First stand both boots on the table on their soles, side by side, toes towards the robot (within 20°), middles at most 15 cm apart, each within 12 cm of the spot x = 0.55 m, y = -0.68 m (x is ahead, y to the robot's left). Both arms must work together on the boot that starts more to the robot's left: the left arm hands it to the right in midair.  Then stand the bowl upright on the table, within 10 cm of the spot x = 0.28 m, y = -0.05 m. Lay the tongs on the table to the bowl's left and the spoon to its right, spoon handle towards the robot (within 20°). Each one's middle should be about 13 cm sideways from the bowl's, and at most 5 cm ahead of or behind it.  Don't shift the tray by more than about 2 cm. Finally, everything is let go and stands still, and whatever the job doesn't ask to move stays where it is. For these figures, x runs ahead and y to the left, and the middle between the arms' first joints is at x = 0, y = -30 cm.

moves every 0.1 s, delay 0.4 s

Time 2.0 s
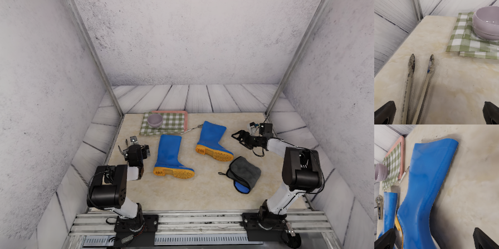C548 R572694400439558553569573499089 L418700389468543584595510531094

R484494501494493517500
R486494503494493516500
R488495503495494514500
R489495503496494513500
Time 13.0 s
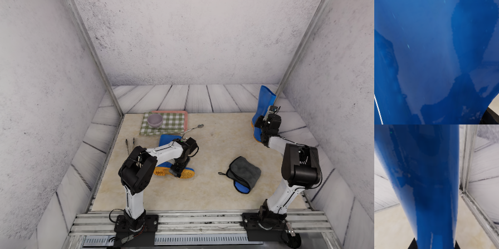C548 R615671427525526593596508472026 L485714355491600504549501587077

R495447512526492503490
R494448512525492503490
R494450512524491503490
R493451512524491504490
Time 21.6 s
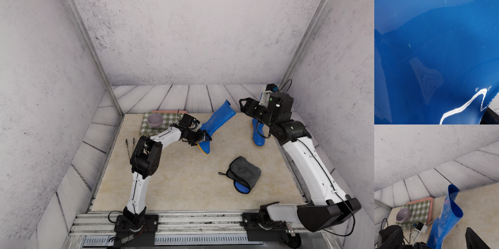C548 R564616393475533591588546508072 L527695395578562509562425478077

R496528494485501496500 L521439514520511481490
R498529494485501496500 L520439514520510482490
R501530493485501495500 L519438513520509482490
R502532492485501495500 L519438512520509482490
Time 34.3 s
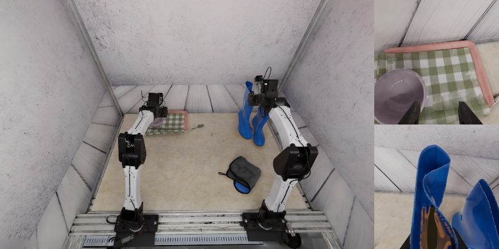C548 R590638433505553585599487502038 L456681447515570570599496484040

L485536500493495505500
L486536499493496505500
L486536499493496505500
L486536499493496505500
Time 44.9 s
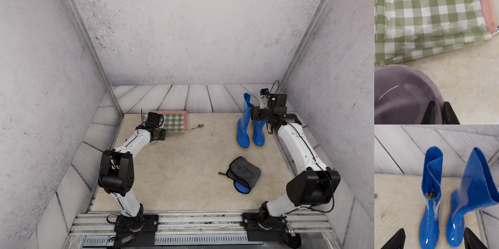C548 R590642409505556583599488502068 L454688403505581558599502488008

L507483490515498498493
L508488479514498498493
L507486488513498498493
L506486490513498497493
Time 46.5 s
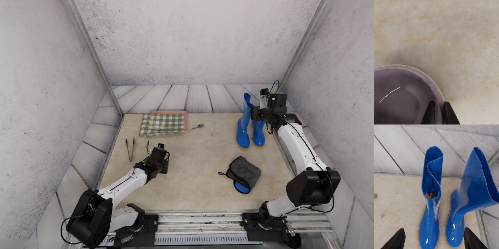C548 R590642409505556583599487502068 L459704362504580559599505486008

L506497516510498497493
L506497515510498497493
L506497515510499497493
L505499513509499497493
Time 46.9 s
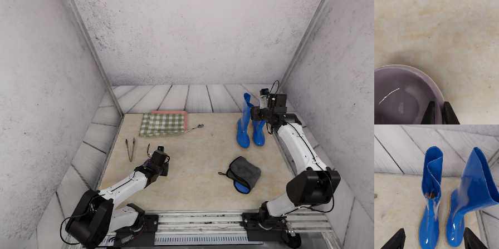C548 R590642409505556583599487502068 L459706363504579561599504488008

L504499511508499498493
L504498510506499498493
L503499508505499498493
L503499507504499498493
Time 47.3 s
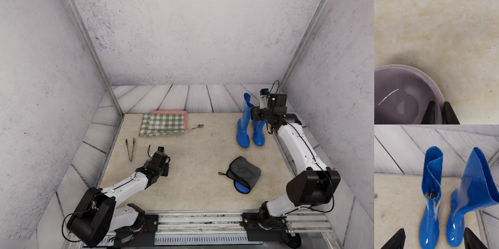C548 R590642409505556583599487502068 L460707364504576564599504489008

L503499507504500498493
L503499506504500498493
L503499505503500498493
L502499503
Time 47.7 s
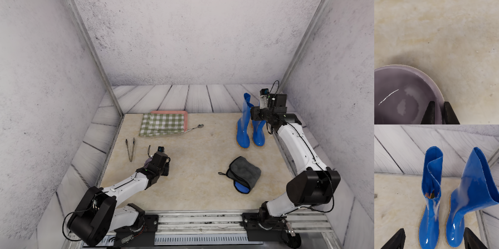C548 R590642409505556583599487502068 L460707365504575566599504489008

L502500501
hold
hold
L501500500500501499533
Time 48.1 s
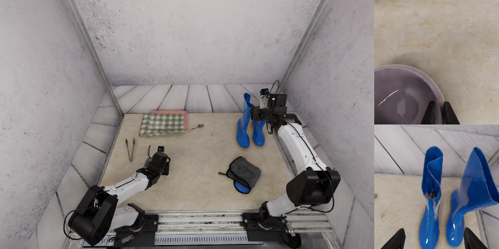C548 R590642409505556583599487502068 L460707366504573568599503490008

L501500499499501500533
L501500499499501500524
hold
hold
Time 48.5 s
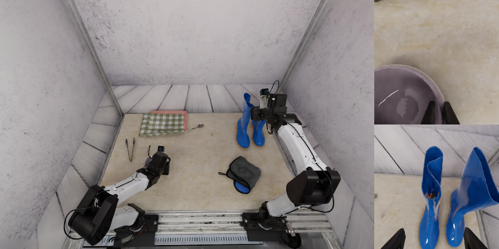C548 R590642409505556583599487502068 L461707366505572569599503490016

hold
hold
L500487497498498500500
L499475493496496499500
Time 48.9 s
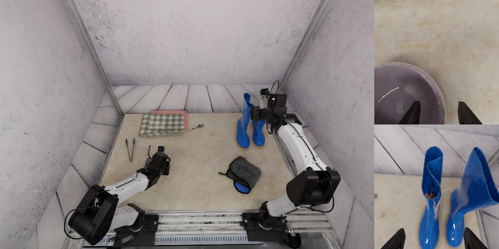C548 R590642409505556583599487502068 L461707366506573568599502489040

L486456495493493498500
L473445497490490498500
L461460502488490499500
L456483503485492500500
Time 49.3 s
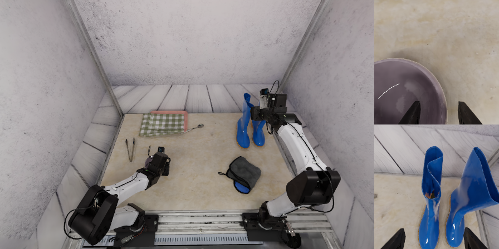C548 R590642409505556583599487502068 L461706365504576565599503490040

L458502502483495501500
L472506501486499501500
L476501508489500500508
L473497514491499499508
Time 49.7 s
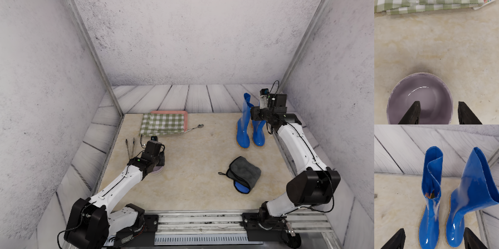C548 R590642409505556583599487502068 L453690368501577564600499500040

L465496520491497499505
L473497516494498499500
L475499515493499499507
L473500516492499498507
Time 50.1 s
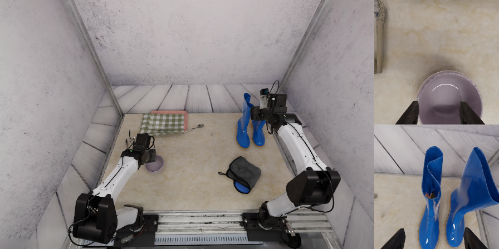C548 R590642409505556583599487502068 L440692371496586550600500508047

L465500521492497498500
L472500516494498499500
L474501514493498499507
L474501515492498499507
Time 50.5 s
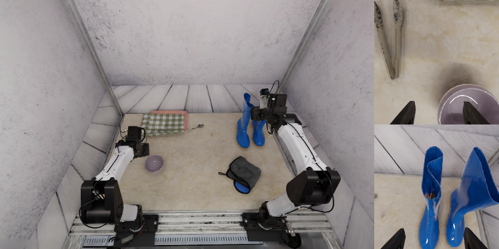C548 R590642409505556583599487502068 L430692377494590543599500514054

L469502518492497499500
L471504515492497499500
L478505509493498498500
L484505506494498498500
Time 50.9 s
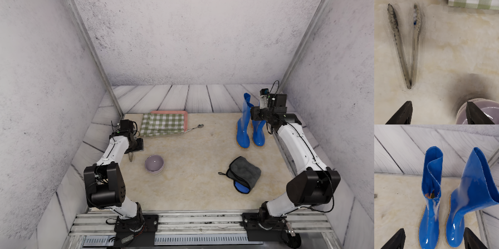C548 R590642409505556583599487502068 L420692383493593536598500519061

L487505504494499499500
L489504504495499499500
L490504503496499499500
L490503502497499499500
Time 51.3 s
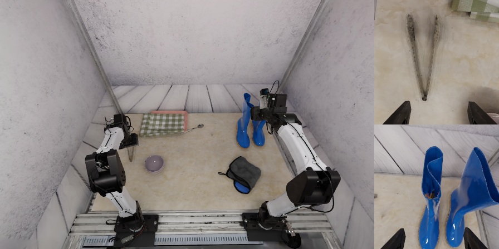C548 R590642409505556583599487502068 L411694388492595530597501523061

L490503502497499499500
L491503504497499499500
L491503504497499499500
L494503502
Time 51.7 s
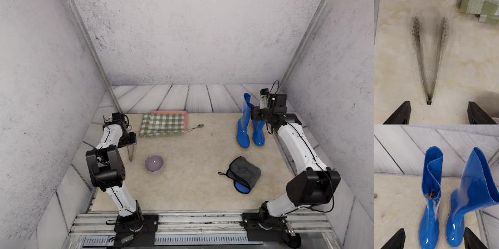C548 R590642409505556583599487502068 L408695389493596526597501524061

L496502500
L497501499
L498500499
L497500500
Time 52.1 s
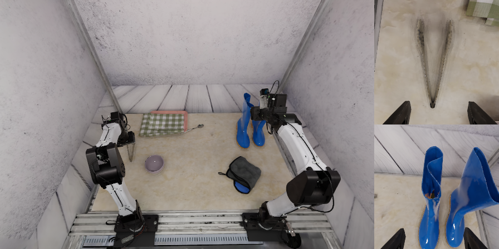C548 R590642409505556583599487502068 L406696391493597525597501525061

L497500500
L498500500
hold
hold
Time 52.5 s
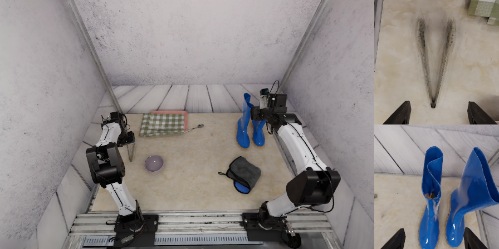C548 R590642409505556583599487502068 L406696391493597524597501525061

hold
hold
hold
L498514501500501500500
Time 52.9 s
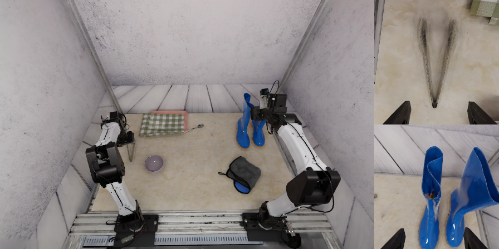C548 R590642409505556583599487502068 L405696391493597523597501526061

L496529502500502501500
L495540503
L496544502499502500500
L496534504
L497525505502502501500
L498520505503501501500
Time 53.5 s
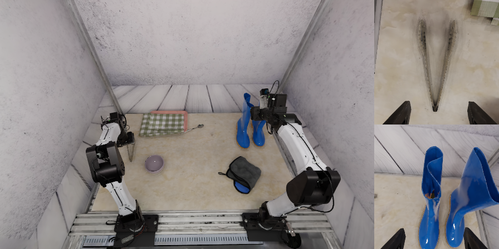C548 R590642409505556583599487502068 L405702391493597523597501524061

L499519503
L500519502
L500517500
L500516500
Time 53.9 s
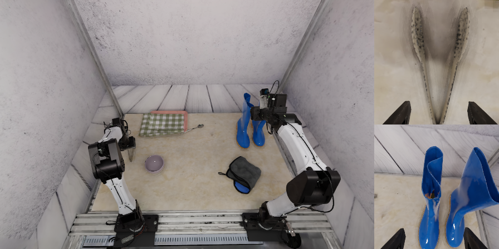C548 R590642409505556583599487502068 L404710392494597522597501523061

L501515499
L501516498
L501515497
L501512497
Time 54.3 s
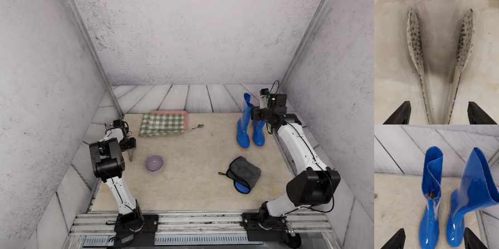C548 R590642409505556583599487502068 L403714393493597524597501523061

L501509497
L501508496
L502507496
L502508495499500500460
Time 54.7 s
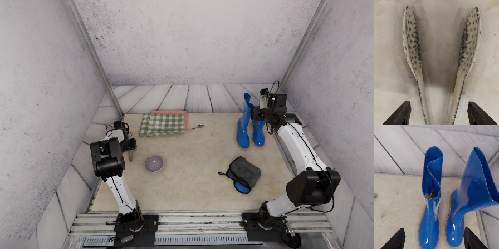C548 R590642409505556583599487502068 L403717394493597524597501523061

L501506496499500500460
L501503498499500500467
L500502498500500500477
L501502498500500500477
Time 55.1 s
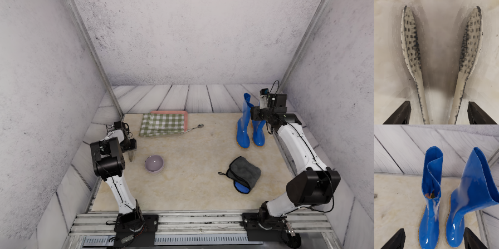C548 R590642409505556583599487502068 L403718393493597524597501523043

L501502498500500500477
L501502498
L501502498
L500503498
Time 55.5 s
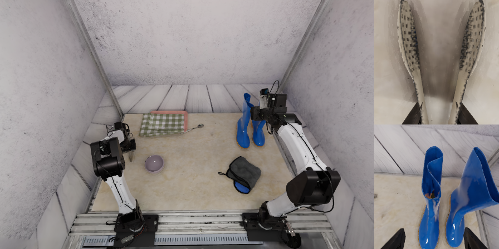C548 R590642409505556583599487502068 L403718393493597524597501523034

L501502498
L501502498
L501502498
L501502498
L501502498
L501491498
L501480498
L504461491499503500490
L506441486500506500490
L510439475502508501490
L513444470505509501490
L516459463504509501490
L518480456501509500490
L519492455500509499490
L518494458501509500490
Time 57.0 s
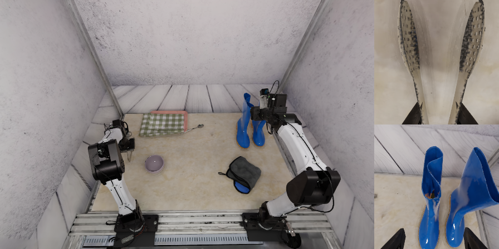C548 R590642409505556583599487502068 L406706388495597524599501517034

L516500466503509500490
L513505475505509501490
L510510482505508501490
L507507490506507501490
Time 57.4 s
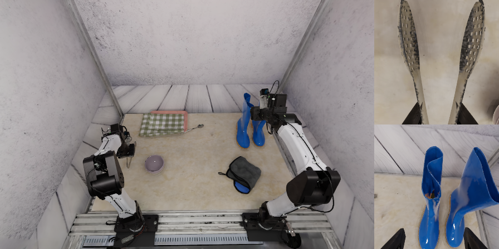C548 R590642409505556583599487502068 L412705372498598520600500508034

L503504500507505502490
L500502506508503502490
L499502509507501502490
L499501508506501501490
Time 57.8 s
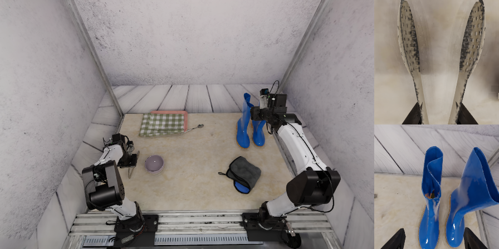C548 R590642409505556583599487502068 L416711361501598518600499501034

L499501508505501501490
L500502506504501500490
L500504504503500500490
L500505503
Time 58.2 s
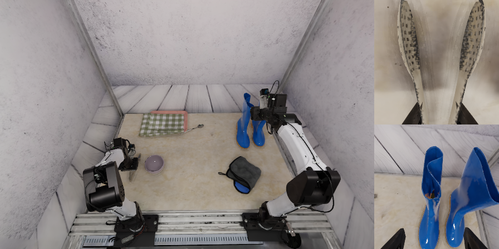C548 R590642409505556583599487502068 L416714361500598521600500499034

L500504503
L500501504
L500498504
L500497504
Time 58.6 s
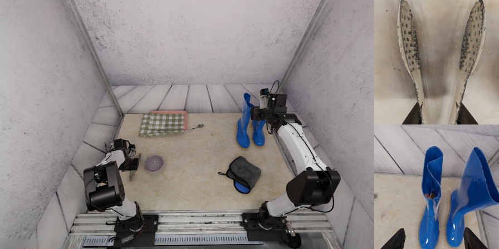C548 R590642409505556583599487502068 L416716362500597523600501498034

L500497503
L500497503
L500497502
L500497502
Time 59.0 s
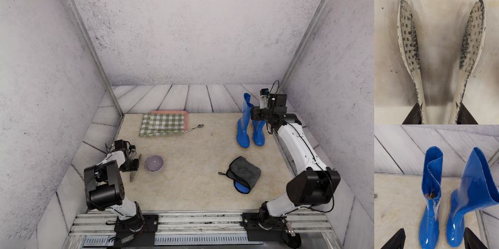C548 R590642409505556583599487502068 L416717362500597523600501498034

L500497502
L500497502
L500498502
L500498502
L499498502
L499498501
L500498501
L500498501
L500498501
L500498501
L499498501
L500498501
L500498501
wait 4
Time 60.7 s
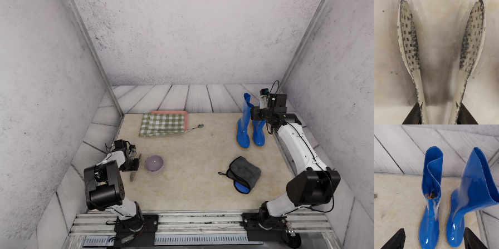C548 R590642409505556583599487502068 L416717362500597524600500498034

L500500501500500500519
L500500501500500500519
L500500500500500500516
hold
hold
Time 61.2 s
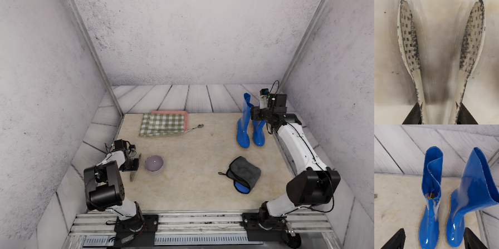C548 R590642409505556583599487502068 L416717363500597525600500499036

hold
L500488499501503500500
L500476498502506499500
L502454498504512498500
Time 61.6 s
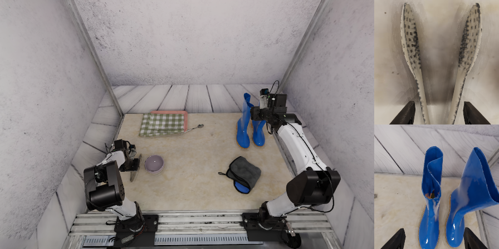C548 R590642409505556583599487502068 L416717363500597525600500499051

L505439498505516497500
L519439505504520496500
L532447510502522494500
L540470514499521494500
L544488517498519494500
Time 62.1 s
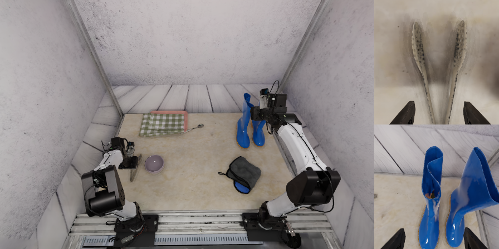C548 R590642409505556583599487502068 L416707364501595530600501494051

L541502519497516494500
L528507514496511496500
L526506519498510497496
L528505524500510497500
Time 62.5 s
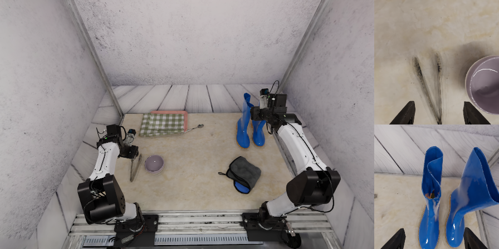C548 R590642409505556583599487502068 L424687373511591539596500473051

L534505530502512496500
L527506525502510497500
L526506527502509497500
L527507530503510497500
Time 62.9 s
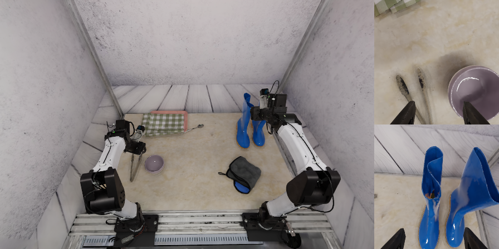C548 R590642409505556583599487502068 L433687379518591537593497463048

L533508535504512497500
L527509527503510497500
L527509527503510497493
L528509530504511497493
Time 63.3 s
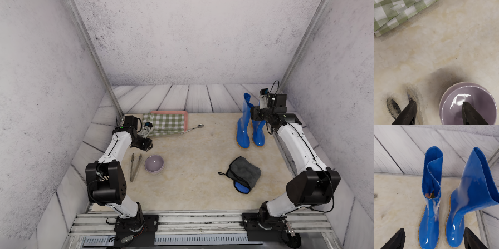C548 R590642409505556583599487502068 L441688386523590537589496455048

L533510535504513497500
L528511527503511498500
L528512526503511498500
L529512528504512498500
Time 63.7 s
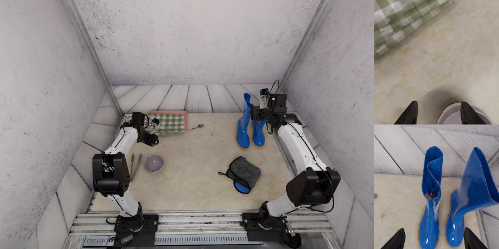C548 R590642409505556583599487502068 L450689395529588538584495446042

L534513534504514497500
L528514526503512498500
L528516525503512498493
L529516526503512498493
